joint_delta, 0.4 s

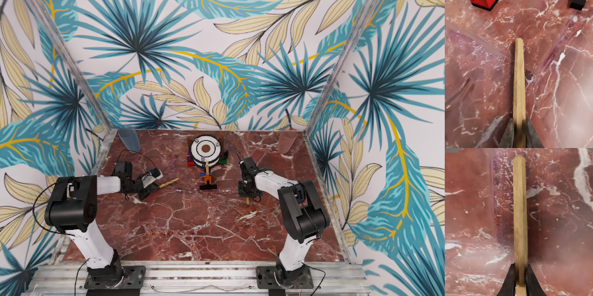R joints 19 102 58 -32 4 19, 335 -196 24, 24 3 -97, 0 -100 -3, 12. L joints 4 106 48 -8 37 58, 365 231 17, 36 -58 -73, -87 -49 -4, 12. Camera -110 -60 911, 63 -2 -78, 0 -100 2

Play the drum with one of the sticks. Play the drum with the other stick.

R504507487508507503488 L502500489492513495488
